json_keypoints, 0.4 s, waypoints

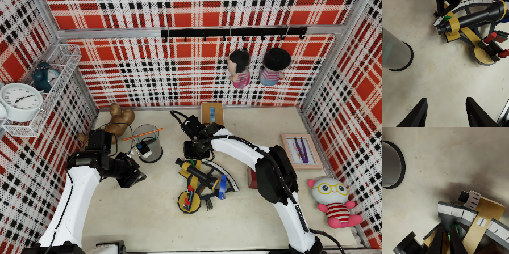R 391 54 87, 24 28 -93, 10 -96 -27, 11. L 257 235 198, 32 -47 -82, -82 -57 1, 46. Camera -124 52 898, 64 0 -77, -1 -100 -1
{"right": {"points": [362.7, 20.2, 198.5, 389.5, 69.1, 91.2, 392.7, 39.1, 82.8]}, "left": {"points": [219.4, 291.2, 297.0, 230.3, 216.3, 198.3, 284.4, 253.5, 197.9]}}

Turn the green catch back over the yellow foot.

{"right": {"points": [357.9, 16.8, 188.5, 385.1, 61.8, 79.5, 383.4, 31.7, 71.1]}, "left": {"points": [219.3, 291.0, 297.0, 230.0, 215.9, 198.3, 284.6, 253.4, 197.9]}}
